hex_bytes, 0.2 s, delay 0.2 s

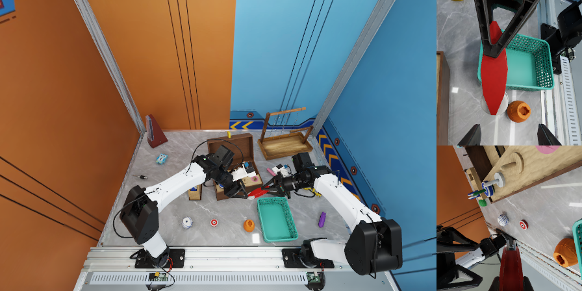R 195 705 354, -82 57 5, 53 80 -29, 19. L 102 688 336, 73 66 -19, 6 -34 -94, 50. Camera 879, -1 76 65, 100 1 0

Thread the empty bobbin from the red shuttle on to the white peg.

800800800800800800FFF7FB7EA83580080080077A
